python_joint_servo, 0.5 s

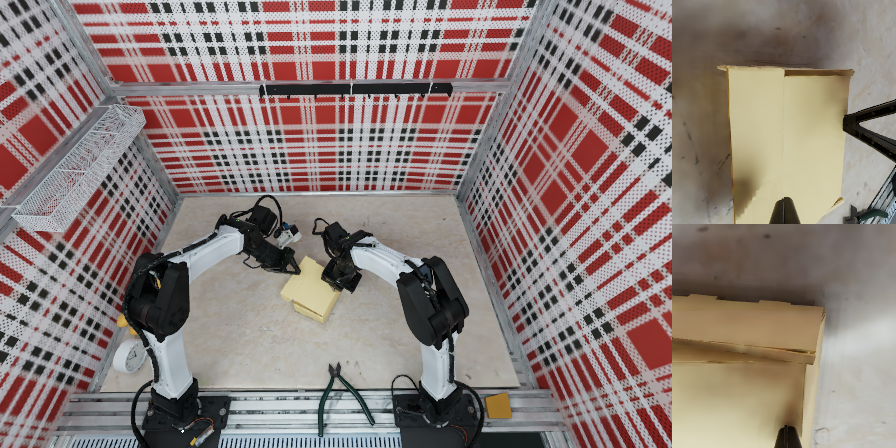R joints 34 111 81 -51 -10 62, 309 -64 57, 3 23 -97, -46 -86 -22, 0. L joints -22 112 84 -48 38 -4, 345 54 96, -5 -64 -77, -37 -70 61, 0. Camera -120 -68 875, 64 0 -77, -1 -100 -1
right.servo_j([0.586, 1.931, 1.406, -0.892, -0.177, 1.078])
right.gripper.move(0.000)
left.servo_j([-0.389, 1.953, 1.474, -0.842, 0.656, -0.070])
left.gripper.move(0.000)

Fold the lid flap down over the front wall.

right.servo_j([0.586, 1.935, 1.404, -0.897, -0.176, 1.076])
left.servo_j([-0.359, 2.041, 1.358, -0.656, 0.667, -0.038])
